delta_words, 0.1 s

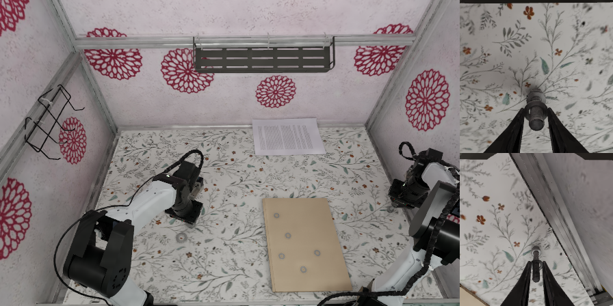R 566 829 457, 8 99 14, 85 0 -52, 18. L -141 823 408, 6 99 15, 93 0 -36, 36. Camera 882, -1 77 64, 100 1 0

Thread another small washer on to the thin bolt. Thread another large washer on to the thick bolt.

R down 14 away 1 tipnear 1 tipleft 1 open 14 L right 1 down 9 away 1 tipnear 1 open 13
